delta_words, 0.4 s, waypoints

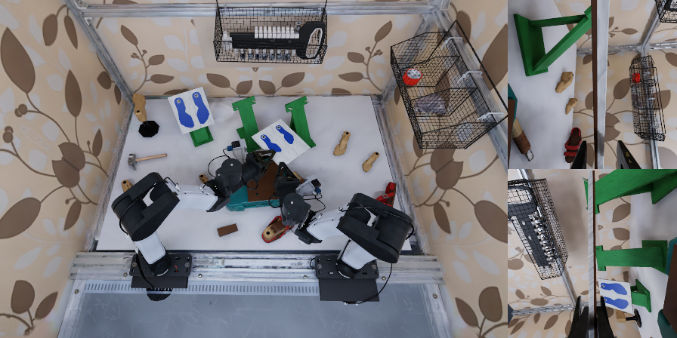R 74 768 414, -10 2 99, -14 99 -3, 6. L 40 761 452, 74 12 66, 14 -99 2, 26. Camera 947, -2 88 47, 100 2 0

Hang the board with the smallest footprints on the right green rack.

R up 1 tipaway 0 close 6 L down 3 ccw 1 open 1
